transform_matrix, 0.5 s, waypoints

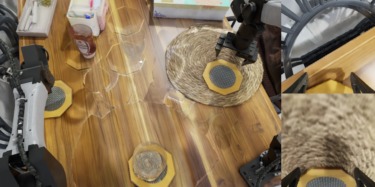R 350 -434 27, -1 1 -100, -82 -57 1, 93. L 595 246 25, 45 44 -77, 68 -73 -2, 73. Camera 138 71 714, 34 -20 -92, -51 -86 0
right matrix: 0.572 -0.820 -0.014 0.350 -0.820 -0.572 0.006 -0.434 -0.013 0.008 -1.000 0.027; gripper: 0.093
left matrix: 0.572 0.685 0.452 0.595 0.521 -0.728 0.444 0.246 0.634 -0.018 -0.774 0.025; gripper: 0.073

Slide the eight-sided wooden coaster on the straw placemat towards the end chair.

right matrix: 0.576 -0.818 -0.014 0.349 -0.818 -0.576 0.006 -0.433 -0.013 0.008 -1.000 0.017
left matrix: 0.572 0.684 0.453 0.597 0.520 -0.729 0.445 0.245 0.635 -0.019 -0.773 0.017; gripper: 0.071
